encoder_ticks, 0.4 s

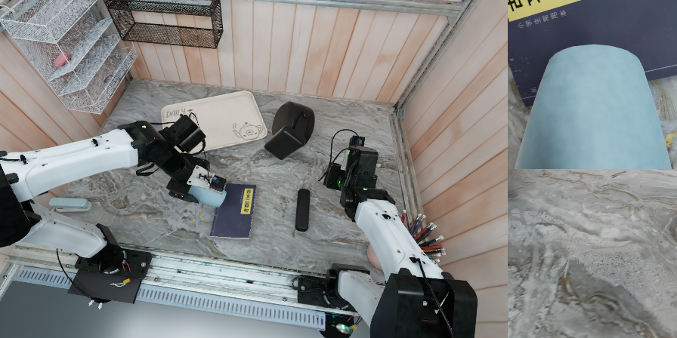R joints 2 63 32 -11 6 5, 317 -307 115, 72 -6 -69, -9 -100 -1, 65. L joints -40 82 61 -54 10 64, 206 92 119, 8 -30 -95, -96 24 -15, 77. Camera -109 -102 760, 53 7 -85, 14 -99 0
2075,2762,2407,1918,2113,2110,65,1588,2980,2740,1438,2162,2772,77

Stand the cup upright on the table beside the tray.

2133,2878,2590,1576,2073,2161,65,1561,2975,2775,1317,1938,2883,70
